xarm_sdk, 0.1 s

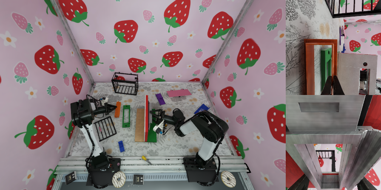R 280 1 158, 30 95 0, 0 0 100, 72. L 417 288 48, 38 -89 -25, 1 -27 96, 3. Camera -117 65 878, 62 -1 -78, -1 -100 0
right.set_servo_cartesian([279.7, 1.3, 158.0, 89.8, 0.0, 162.5])
right.set_gripper_position(665)
left.set_servo_cartesian([416.7, 288.0, 47.9, 104.4, -5.6, 21.9])
left.set_gripper_position(23)

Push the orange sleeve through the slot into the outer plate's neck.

right.set_gripper_position(285)
left.set_servo_cartesian([416.8, 288.1, 55.2, 104.5, -5.6, 21.9])
left.set_gripper_position(0)
